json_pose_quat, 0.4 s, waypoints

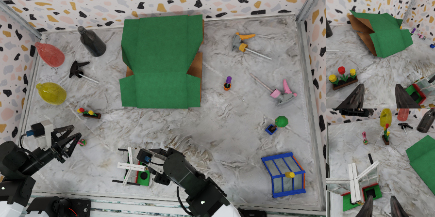R 191 -44 147, 38 79 -49, 91 -42 4, 27. L 259 213 164, 70 -63 -34, -58 -78 24, 44. Camera 146 -210 844, 27 18 -95, 4 -98 -17
{"right": {"position": [0.191, -0.044, 0.147], "rotation": [0.259, -0.720, -0.474, -0.436], "gripper": 0.027}, "left": {"position": [0.259, 0.213, 0.164], "rotation": [0.273, 0.795, -0.188, 0.508], "gripper": 0.044}}

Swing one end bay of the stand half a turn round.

{"right": {"position": [0.104, -0.017, 0.139], "rotation": [0.324, -0.647, -0.588, -0.360]}, "left": {"position": [0.218, 0.165, 0.143], "rotation": [0.321, 0.734, -0.397, 0.448], "gripper": 0.036}}
